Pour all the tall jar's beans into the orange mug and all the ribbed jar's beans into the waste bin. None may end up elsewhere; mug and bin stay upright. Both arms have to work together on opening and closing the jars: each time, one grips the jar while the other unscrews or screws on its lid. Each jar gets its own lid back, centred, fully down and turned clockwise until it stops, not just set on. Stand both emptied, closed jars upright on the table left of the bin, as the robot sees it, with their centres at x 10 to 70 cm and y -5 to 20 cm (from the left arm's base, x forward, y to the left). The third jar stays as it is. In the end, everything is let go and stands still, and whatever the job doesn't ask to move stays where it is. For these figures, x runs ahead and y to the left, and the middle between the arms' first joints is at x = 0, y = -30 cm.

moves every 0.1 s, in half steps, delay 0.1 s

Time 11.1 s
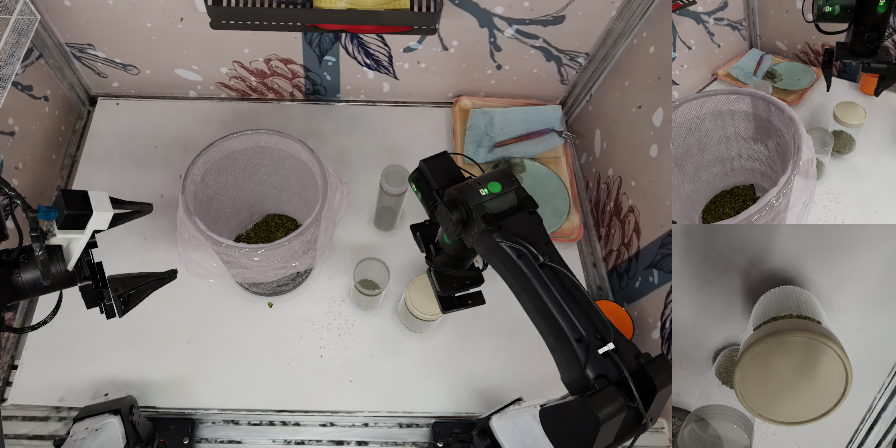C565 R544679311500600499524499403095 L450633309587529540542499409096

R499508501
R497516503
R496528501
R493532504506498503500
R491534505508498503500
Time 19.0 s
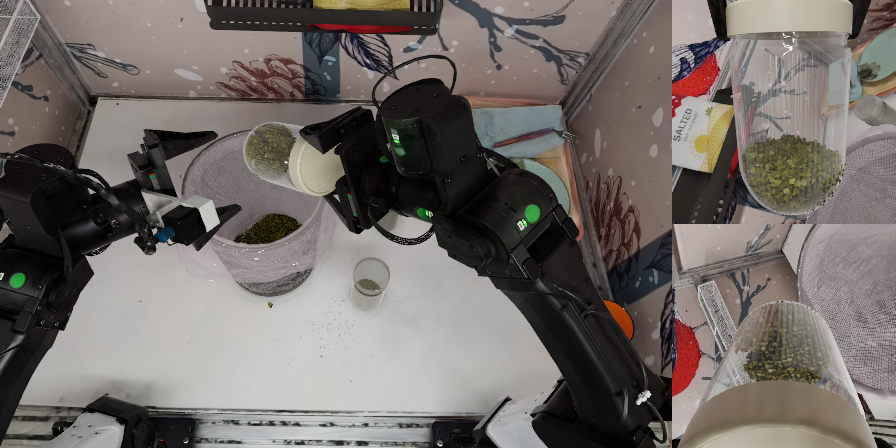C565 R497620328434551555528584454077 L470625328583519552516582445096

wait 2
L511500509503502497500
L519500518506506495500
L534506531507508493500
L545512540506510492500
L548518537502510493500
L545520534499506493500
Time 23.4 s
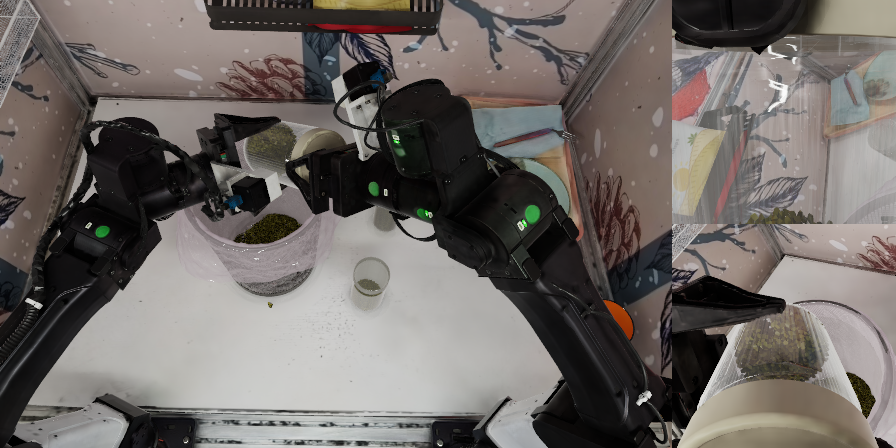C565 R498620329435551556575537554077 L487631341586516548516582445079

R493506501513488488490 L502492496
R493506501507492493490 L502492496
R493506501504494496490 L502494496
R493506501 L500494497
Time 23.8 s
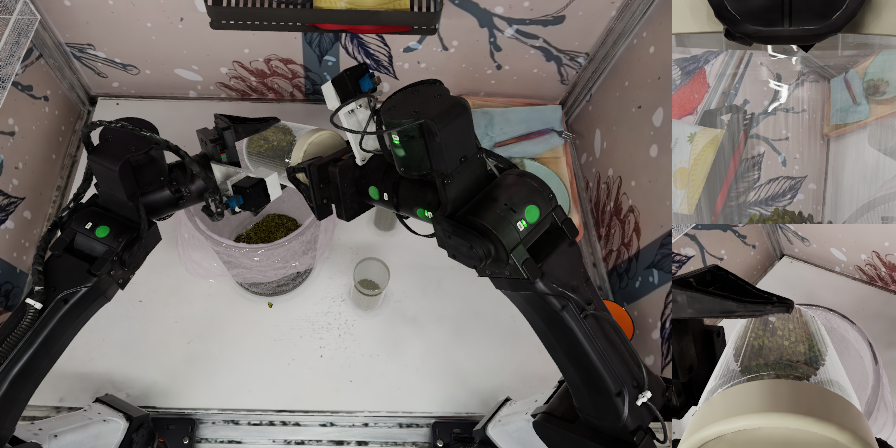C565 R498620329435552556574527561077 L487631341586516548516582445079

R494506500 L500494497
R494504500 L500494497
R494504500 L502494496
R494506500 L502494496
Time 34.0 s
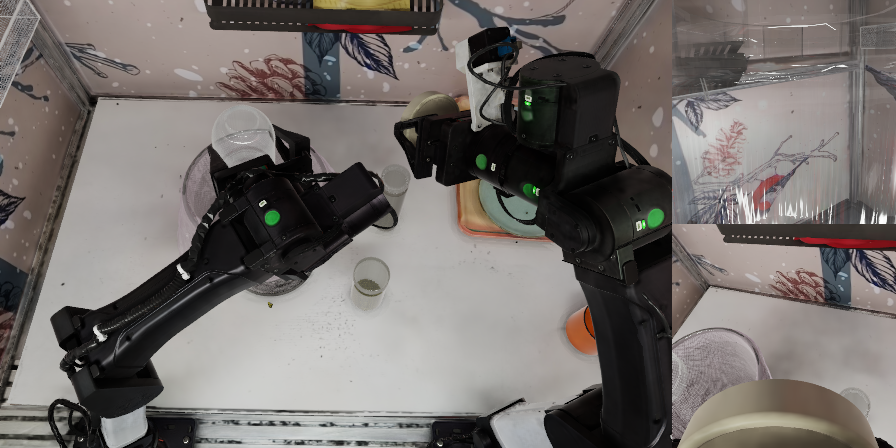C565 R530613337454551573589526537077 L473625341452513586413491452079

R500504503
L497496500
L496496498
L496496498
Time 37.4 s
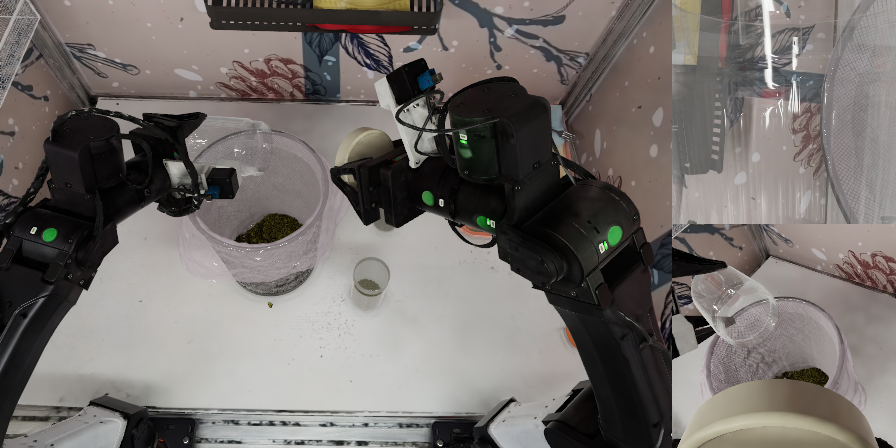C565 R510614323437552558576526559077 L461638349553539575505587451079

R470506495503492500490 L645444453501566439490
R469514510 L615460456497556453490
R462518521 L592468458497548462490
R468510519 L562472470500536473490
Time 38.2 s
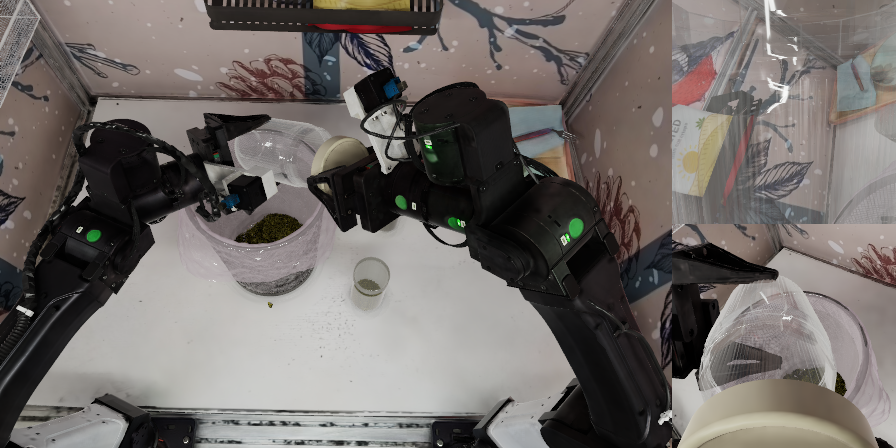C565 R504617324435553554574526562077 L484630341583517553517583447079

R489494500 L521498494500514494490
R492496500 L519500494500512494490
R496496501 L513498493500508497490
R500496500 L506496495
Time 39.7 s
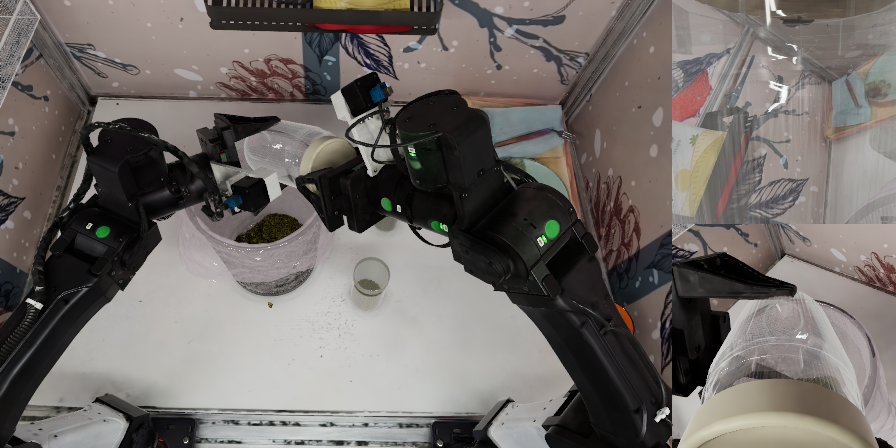C565 R500619326434550556573526563077 L487630341587515548516582445079

R482506516 L499494499
R480512519 L499494499
R474518522 L499494499
R478518518 L499496499
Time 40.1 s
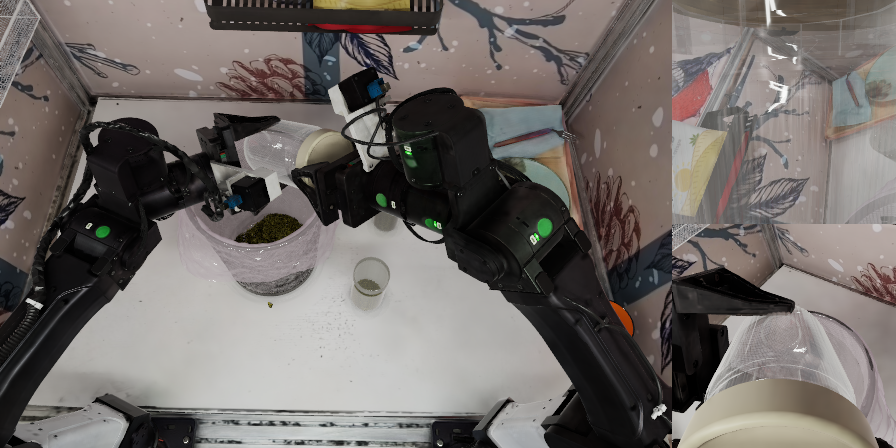C565 R499619328435548558574525563077 L487630341587515548516582445079

R484514512 L499496499
R490508507 L499496499
R490506507 L500494497
R490506507 L500494497
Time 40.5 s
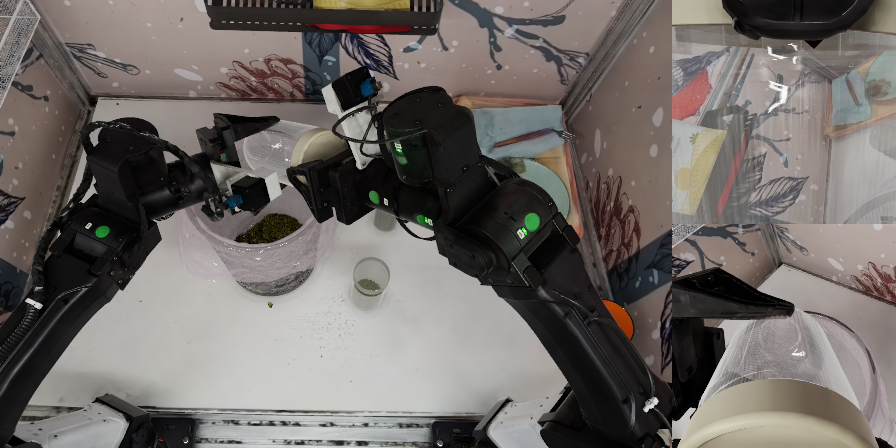C565 R498620329435549558574525562077 L487630341586515548516582445079

R490506507 L500494497
R490506507 L500494497
R490506507 L500496497
R491506505 L500496497
R493506504 L502496496
R494506503 L503496494
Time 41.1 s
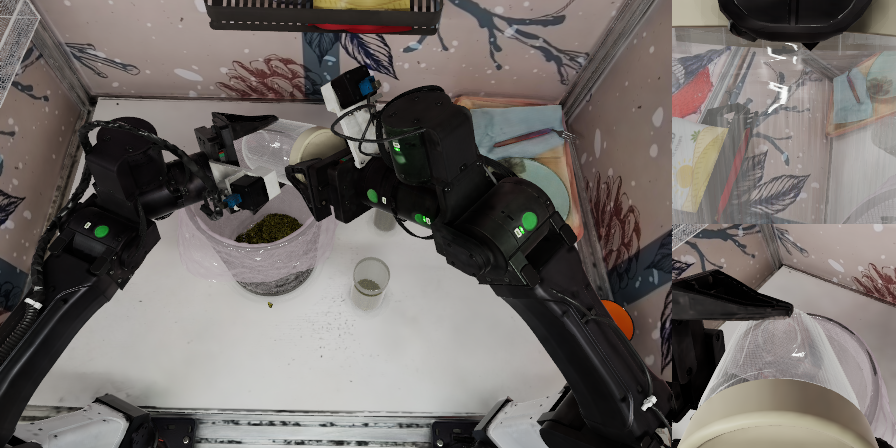C565 R497620329435548558574525562077 L486630341586515549516582446079

R496506501 L503496494
R496506501 L503496494
R496506501 L503494494
R497502500 L503494494
L503494494
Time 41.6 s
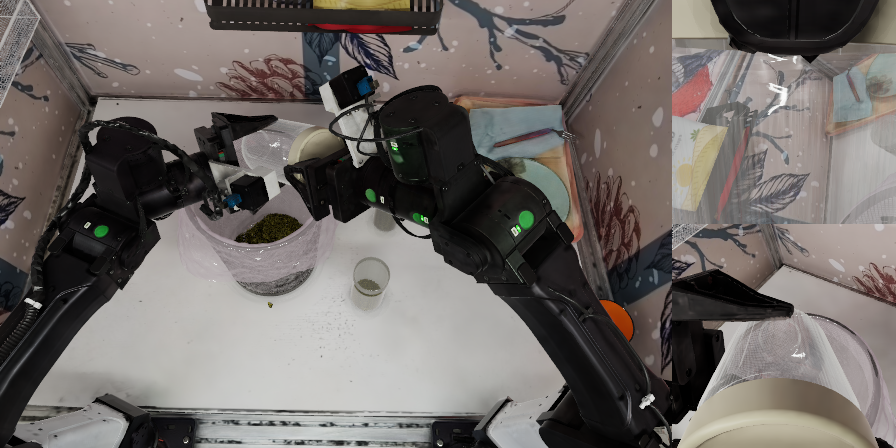C565 R497620329434548558574526562077 L486631341586516549516582446079

L503494494
L503494494
R497502500471518522490 L503494494
R497502500443536545490 L503494494
R499502499421550562490 L503494494
R500502497410558573490 L504494493
R500502497404564579490 L504494493
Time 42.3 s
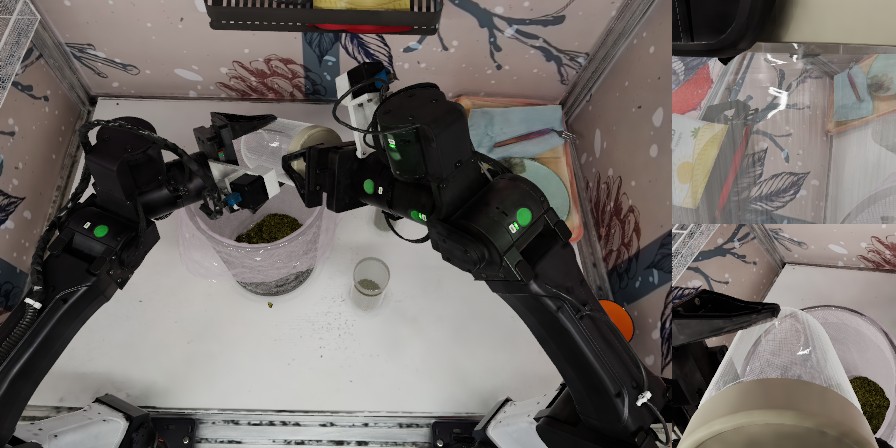C565 R496620330435549558575552541077 L486631342585516550517582445079

R502502496401566581490 L504494493
R502502496399568583490 L504494493
R503500494399568586490 L506492492503506497490
R502496493426550564490 L506490492504506496490
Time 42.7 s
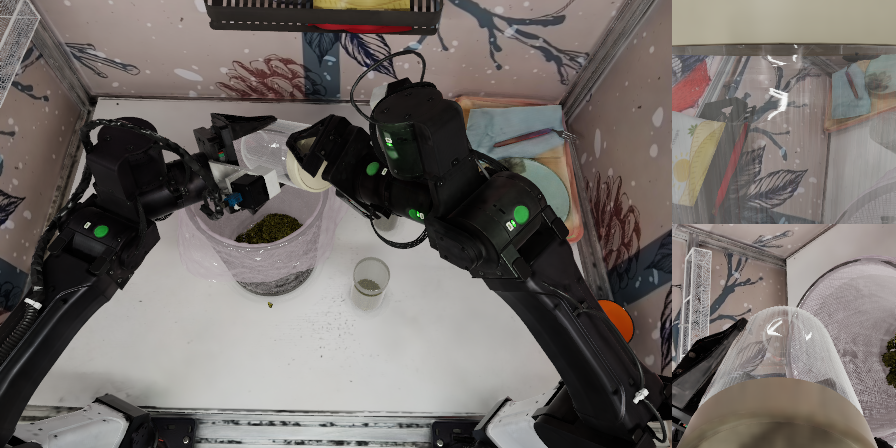C565 R496621330435550557554583488077 L486631342585517550516582445079

R500494494452530542490 L504488493504506496490
R500494494474516525490 L506488495504504496490
R500494494484508515490 L506488495503504494490
R499494496491502511490 L506490495502504496490
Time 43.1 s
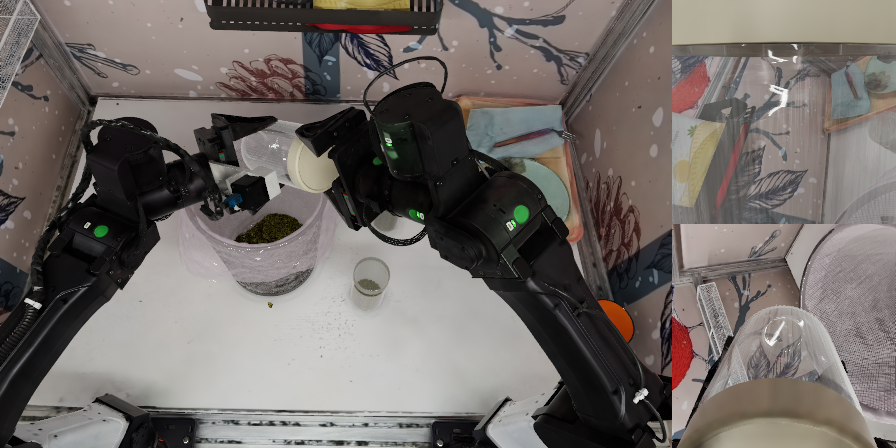C565 R496621330436551557533586461077 L486631341585517550516582445079

R499494496494500508490 L506490495502504496490
R499494496496500507490 L504492496
R499496496497498506490 L503492494
R499494496497498506490 L504492496
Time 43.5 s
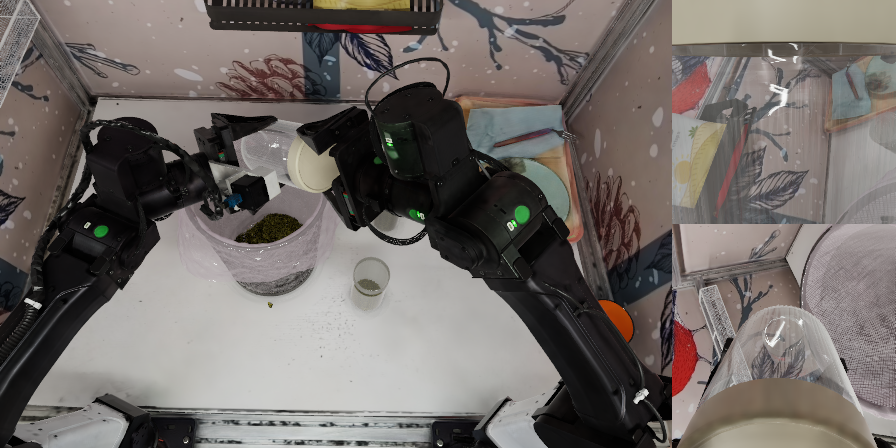C565 R496621330435550557531586459077 L486631341585516550516582445079

R499496496 L504492496
R499496496 L504492496
R499496496 L504494496
R497498497 L503496497
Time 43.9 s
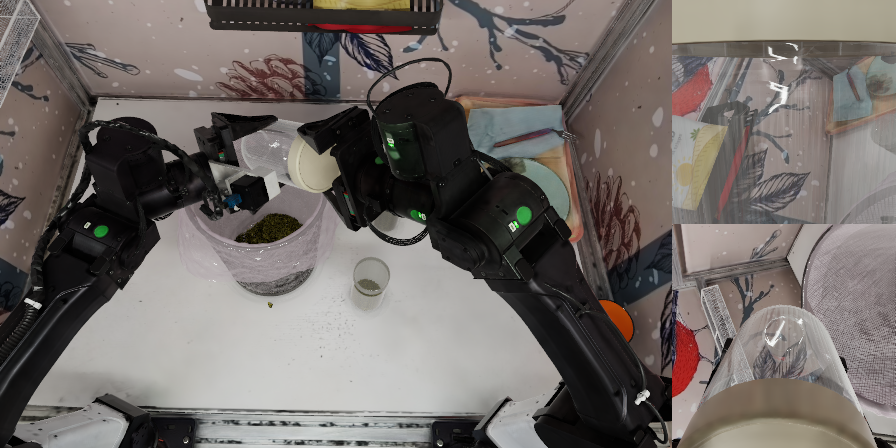C565 R497621330435550558530586459077 L486631341586516549516582446079

L503498497
hold
hold
hold
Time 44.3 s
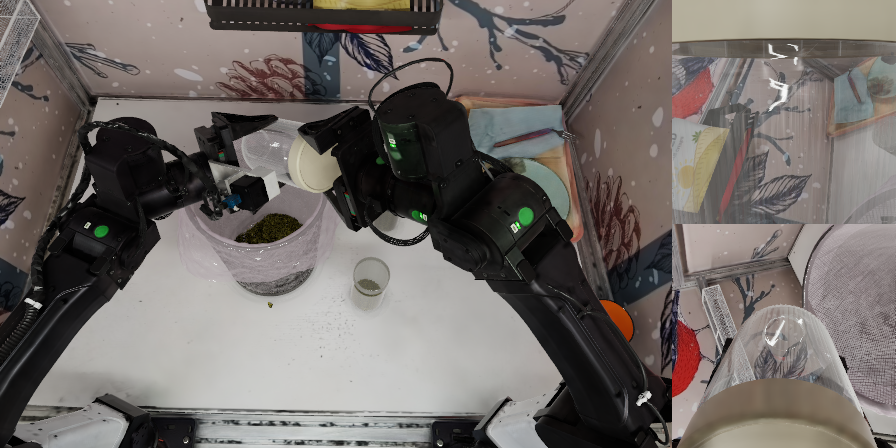C565 R497620329435550558529586459077 L486630341586515549516583446079

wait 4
R500500497 L501500499499500499518
R503496494 L501500499499500499518
R503498494 L500502500497500500516
R514490492 L475536532492480512500
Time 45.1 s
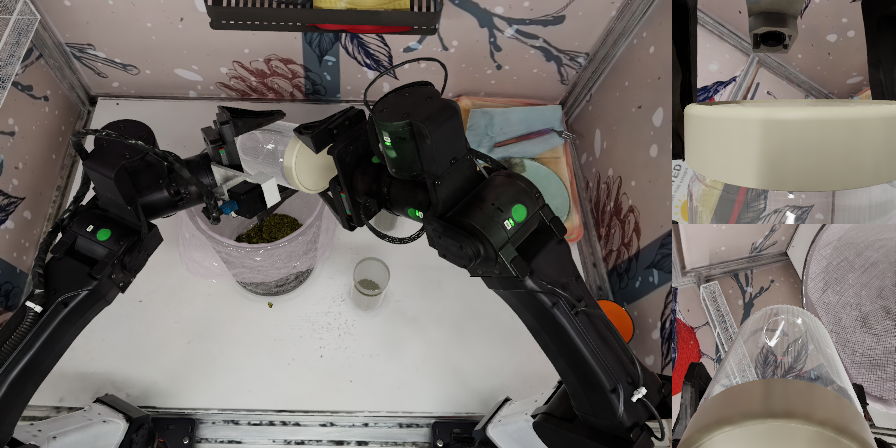C565 R495622330434550555529585457077 L490624335592507539516583447095

R522480488 L467560555486460524500
R526482487 L468562557483450529500
R526482487 L470560553482438536500
R526482487 L471554546483430543500
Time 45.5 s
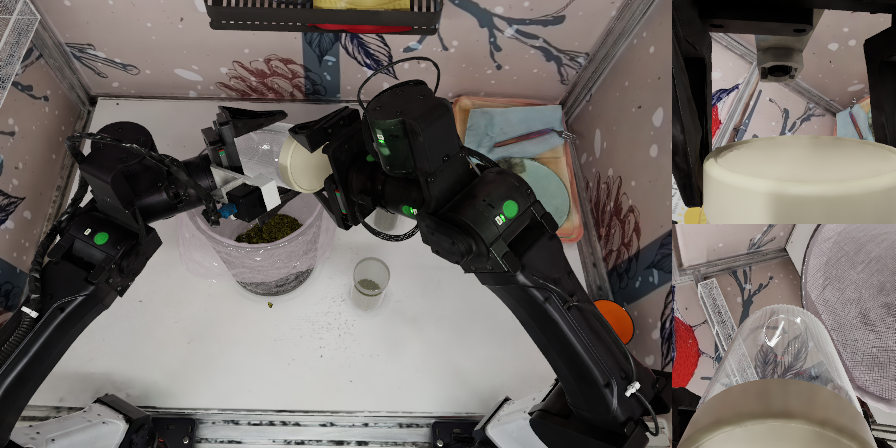C565 R494622330433550555528585456077 L491623335591507542518583447095

R526484487 L467552541484424548500
R526484487 L459556544484422550500
R520488489 L459554541487428548500
R510498496 L460558540488434546500
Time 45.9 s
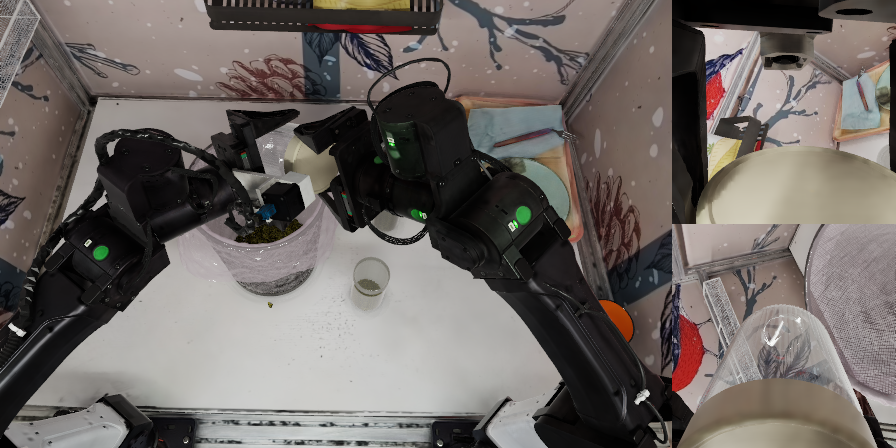C565 R496620328432549556527586458077 L495620333580516557521582447095

R504506502 L457568545487446542500
R501510504 L456572549489456538500
R498508504 L453568549490464534500
R498506504 L456566547492466532500
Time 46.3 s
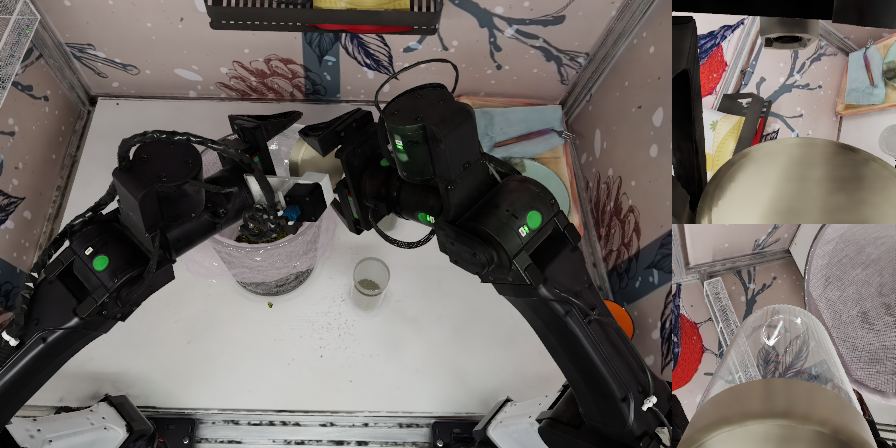C565 R497619328433549556528586458077 L495620332572522565522582448095

R497504506 L457562545493470531500
R496504504 L459560544493470531500
R496504504 L463556537493474528500
R497498503 L464546528495478524500
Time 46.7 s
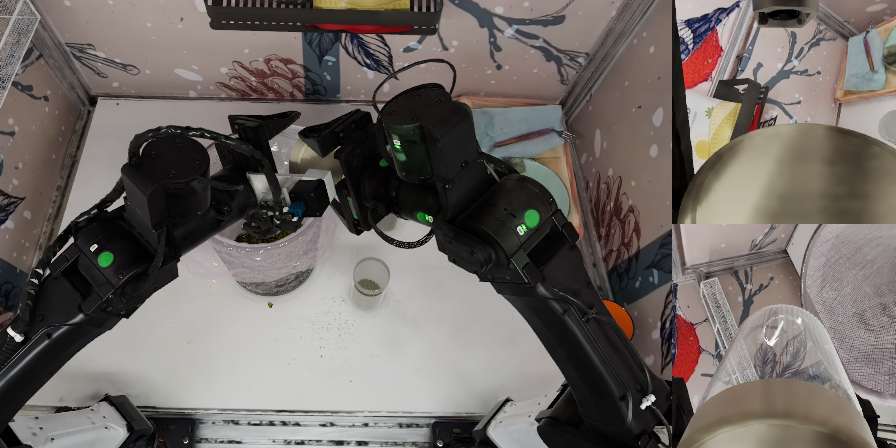C565 R497620328434550555529586458077 L494622334568526568521582447095

R497494500 L468536522496482520500
R497492500 L477528516497486514500
R497492500 L487518507497492508500
R497492500 L496510501
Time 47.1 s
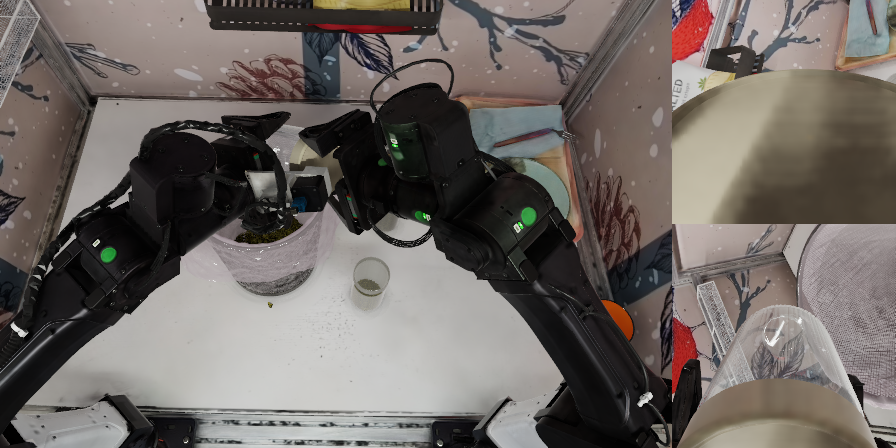C565 R497621328434551556530585457077 L490627337560533573518584448095

R497492500
R497492500
R499492501 L503498497
R499492501 L504498496
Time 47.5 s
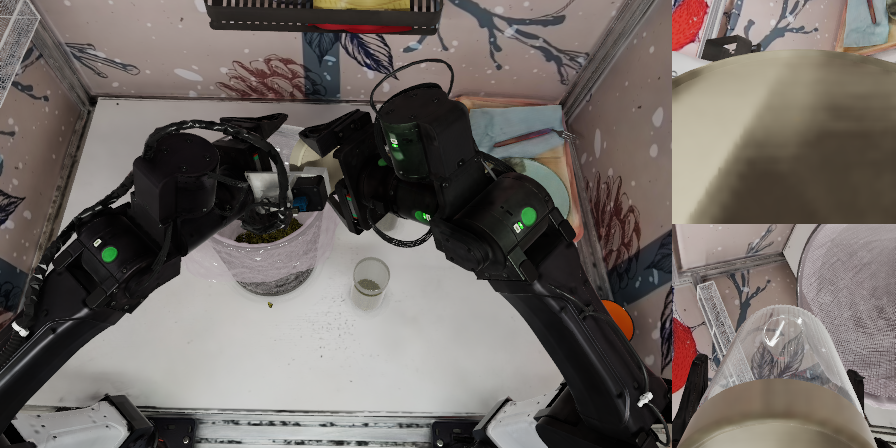C565 R497621328434551556530585457077 L489628338558534574517584448095

R500492500 L504498499
R500494500 L503498497
R500496500
hold
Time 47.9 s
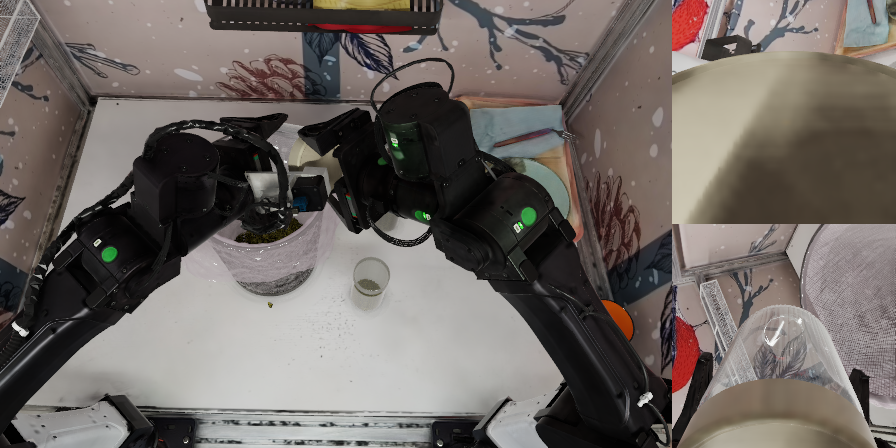C565 R497620329434550556529586458077 L489628338558534574517584448095

hold
hold
L501498499500500497460
L501498499500500497460
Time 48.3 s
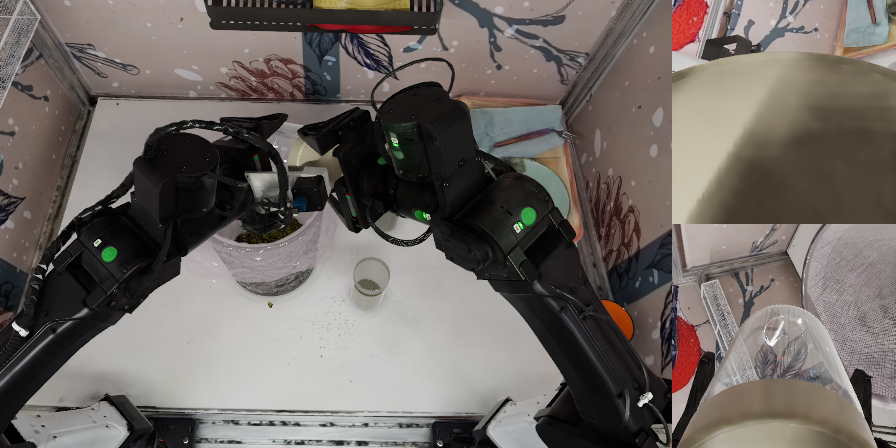C565 R497620329434550556529586458077 L489628338558534574517584448087

L500498500500500497460
L500500500500500497460
L500498500500500497460
L501500499
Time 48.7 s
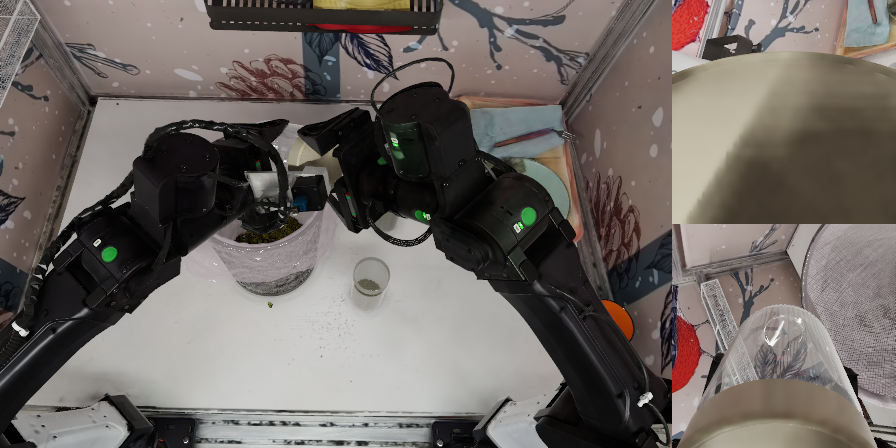C565 R497620329434550556529586458077 L489628338558534574517584448079

hold
R501498499493506507490
R501498499485510511490
R501498499483512514490
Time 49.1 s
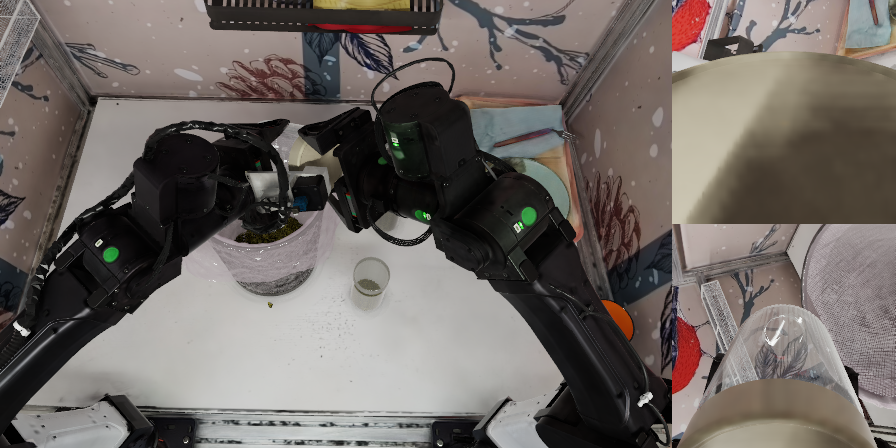C565 R497620329434550556528586457077 L490628338558533574518584448079

R501498499483512514490
R500496500488510511490
R500496500488508511490 L499496499
R499494501490508512490 L497494500
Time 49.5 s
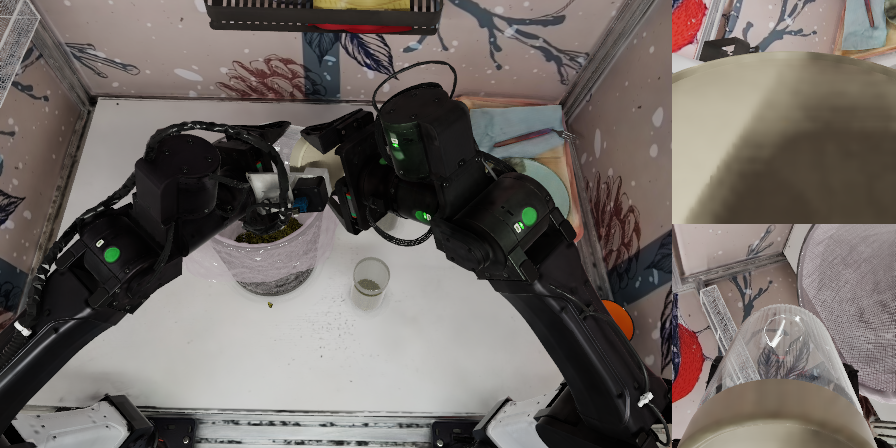C565 R497621328434551556525584453077 L490628338559534573518583447079

R499494501491508511490 L497494500
R497494500491508511490 L496494501
R499492501491508511490 L497494503
R500494503491508511490 L497494503
R500492503491508511490 L499492501
R499492501491508511490 L499492501
R496490501494506511490 L499490501
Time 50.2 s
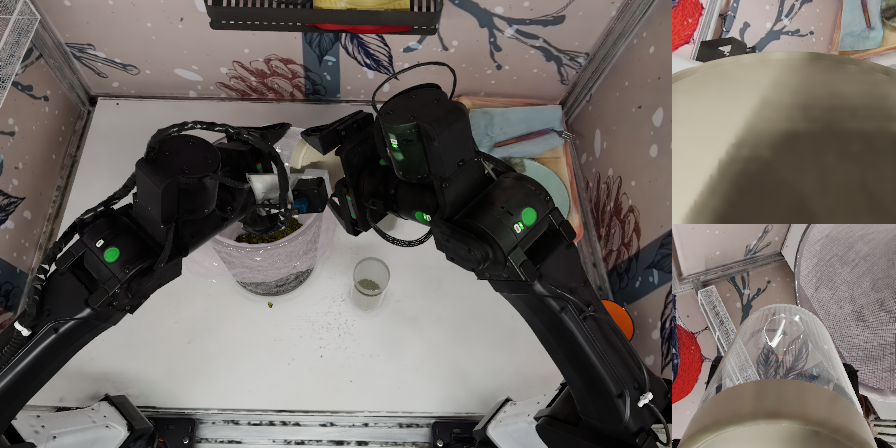C565 R497621328434552555525584452077 L490629337559535573518582446079

R497490503494506511490 L498490504
R497490503495506510490 L498488504
R498490504495506510490 L498488504
R498490504501502504490 L498488504
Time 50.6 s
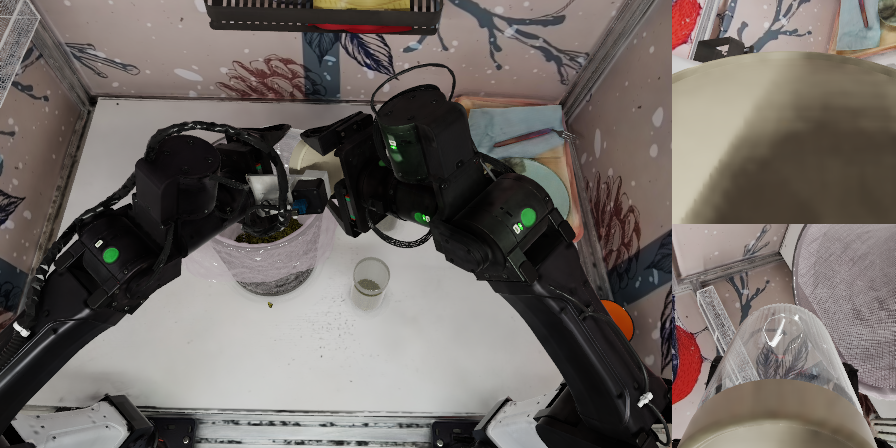C565 R497621328435552555525583451077 L490629337559535572517582446079

R498488504507496499490 L500488506
R498488504508496500490 L500488506
R498490504507498499490 L498490504
R498492504506498500490 L500492506
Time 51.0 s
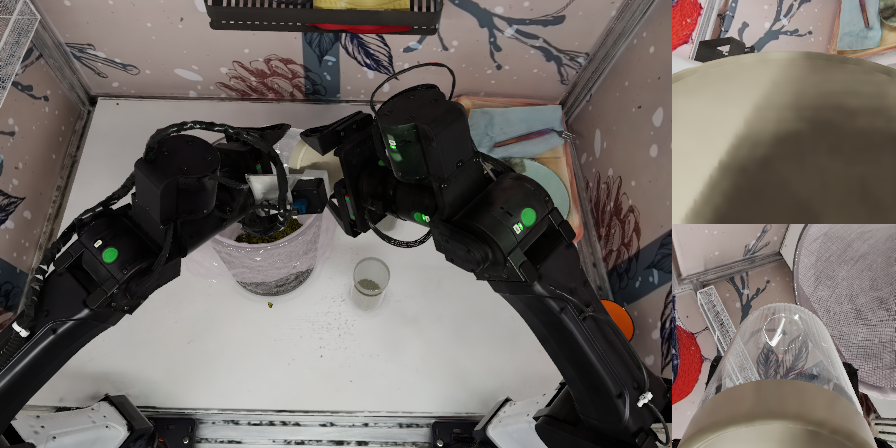C565 R497621328435552555525584451077 L490629337559535572517582446079

R498492504506498500490 L500492506
R498492504506498500490 L500492503
R498492504506498500490 L498492504
R498492504506498500490 L498492504
R500494503506498500490 L498494504
R500496503 L501496501
hold
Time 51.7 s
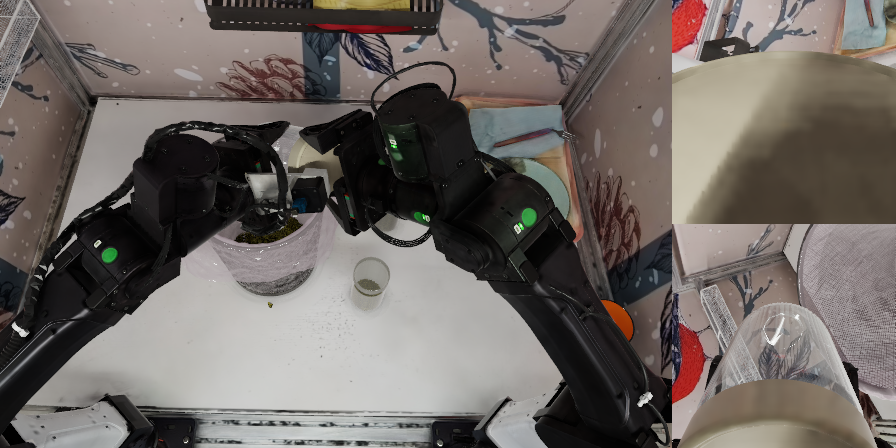C565 R497620328434551556525584453077 L490628337559534573517583448079

hold
hold
hold
hold
R500502500500498500520
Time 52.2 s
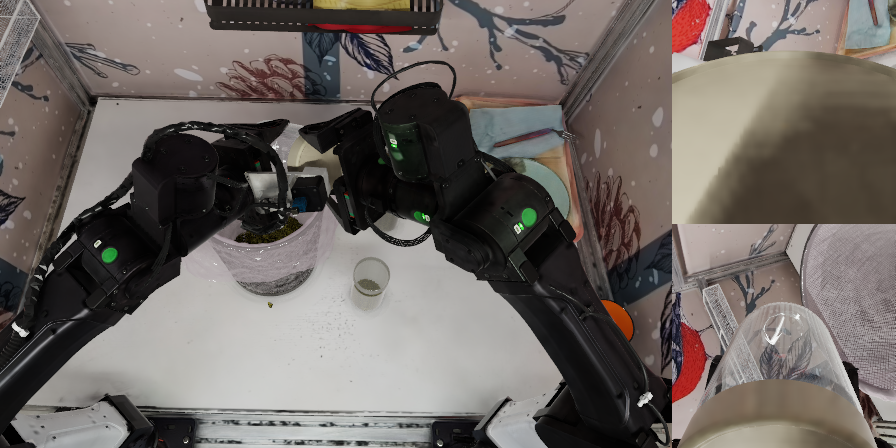C565 R496620328434550556525585453077 L489628338558533574518584448079

R500502500500498500520
R501502499501498499518 L501504499
R505524487504492480500 L503520492491506505490
R505536485504490475500 L503528489490508510490
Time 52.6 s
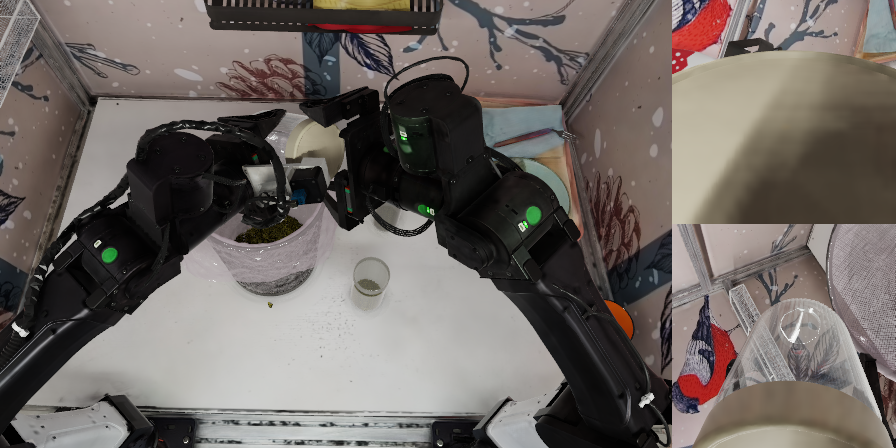C565 R496615330431543558512586451095 L489624339557528577523585452079

R508540488504490472500 L503530489490506510490
R521530478504490472500 L503528489491506508490
R532516467504490475500 L503524492493506507490
R561504460509490475500 L502518493494504505490
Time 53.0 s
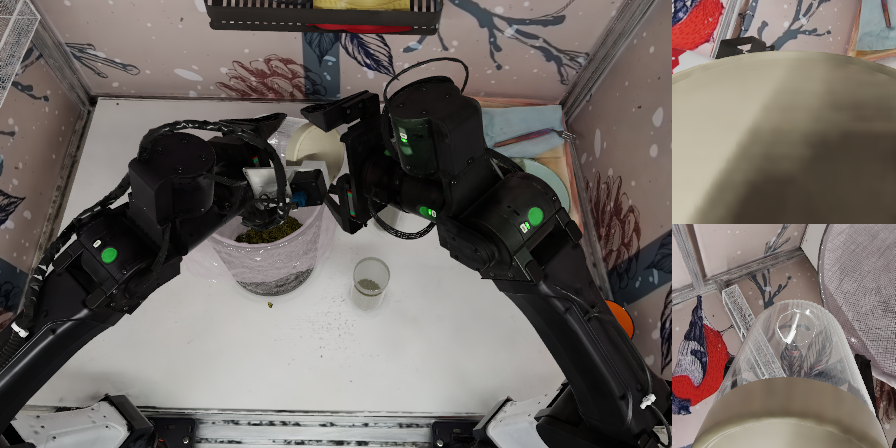C565 R497617329432546557516585450095 L489626339558531576521584450079

R588490456516490477500 L502512496496504504490
R611518484531484469500 L474504505497496497490
R620560517540480458500 L446496515499488487490
R609598544544474448500 L403488525499476476490
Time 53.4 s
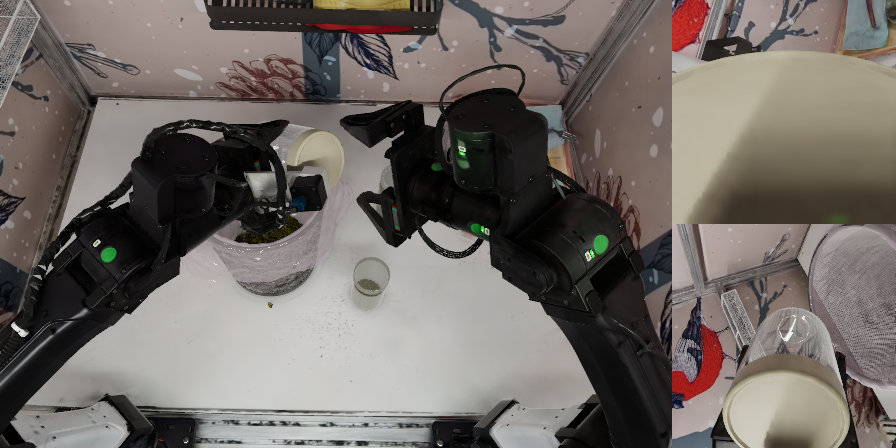C565 R511616325435546560522587456095 L488628338558534574519583447079

R591598560550468445500 L374482529498470466490
R581590561557460447500 L366472532500468459490
R581578558563458447500 L367470533500468456490
R575578554571454445500 L374474532499472455490
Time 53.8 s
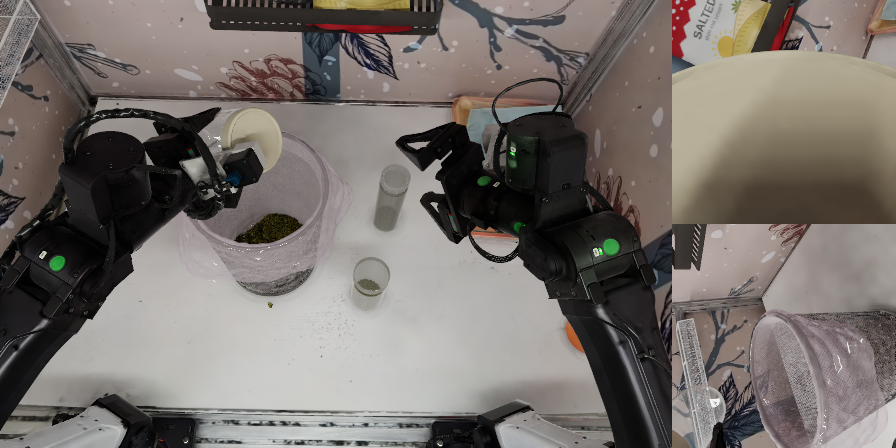C565 R531634334443552564543585470095 L467626343548528583539578451079

R566580550578450443500 L379480534499474455490
R549588547581448441500 L380488535497472453490
R538590547584448438500 L381494540499472452490
R518586540589446437500 L385512544500470450490
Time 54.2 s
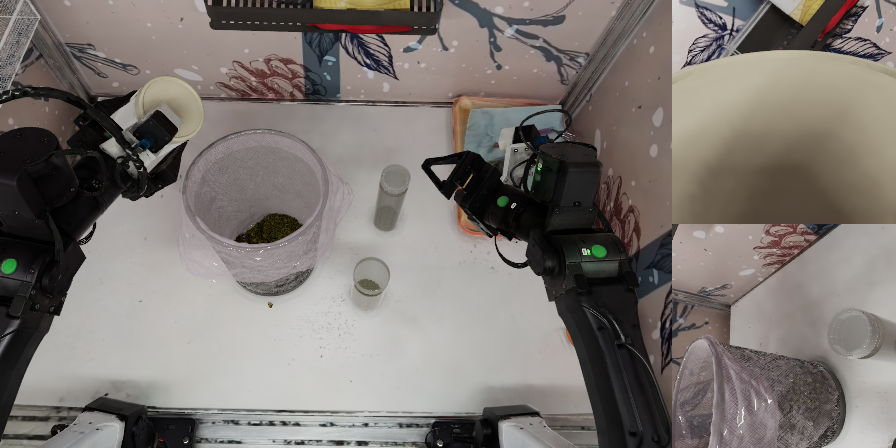C565 R544653341444548568564577499095 L443625349535522591563567460079

R509582539593448438500 L388524550500470450490
R500584535593448438500 L399546559500468450490
R496586537593450438500 L406556566502466449490
R494594535590454441500 L417578572503464451490
